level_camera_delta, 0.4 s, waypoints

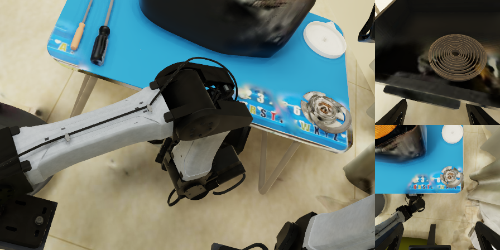R 452 408 520, 6 89 44, 99 0 -13, 95. L 289 903 616, 5 55 83, 99 9 -12, 79. Camera 988, 25 77 58, 95 -31 0

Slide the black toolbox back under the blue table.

R500500500500500500501 L498471451498497492506
